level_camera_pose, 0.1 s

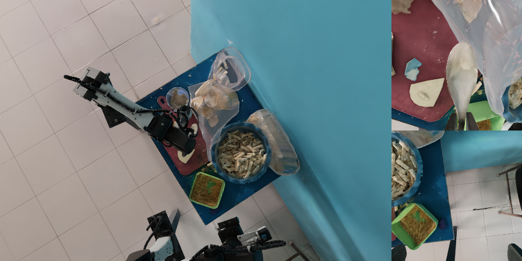R 150 1046 -206, 42 88 21, 42 1 -91, 94. L -21 1226 114, 42 91 -2, 90 -41 -13, 9. Camera 1366, 0 99 12, 100 0 0
R538761198542588521542501409094 L495807279542591498590459487009

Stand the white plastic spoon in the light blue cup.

L489809283530594486593468484003
